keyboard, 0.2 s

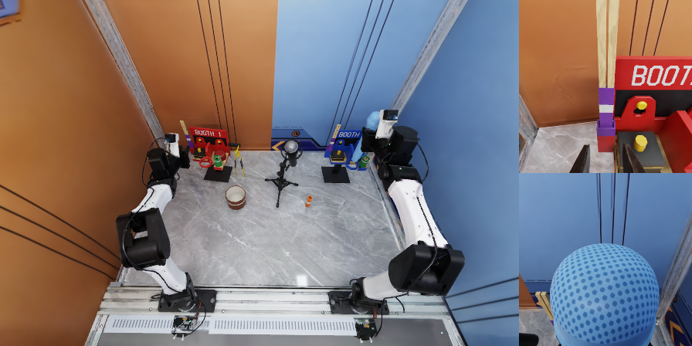R 395 504 601, 1 16 99, 100 0 -1, 37. L -322 637 648, 15 17 97, 99 0 -15, 27. Camera 892, 0 78 63, 100 1 0

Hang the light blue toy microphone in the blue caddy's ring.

R> f9 x37 L> x1
